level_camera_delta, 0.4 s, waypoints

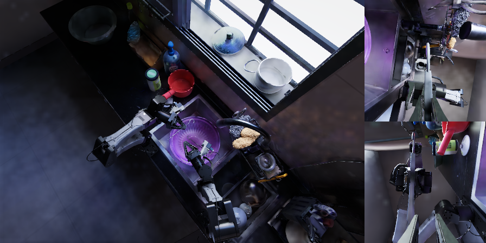R 18 917 202, -53 -5 85, -7 100 1, 24. L 9 888 285, 89 18 -42, 20 -98 1, 10. Camera 1101, 0 94 34, 100 0 0

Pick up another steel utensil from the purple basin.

R496548499501484463499 L490469576527479484495
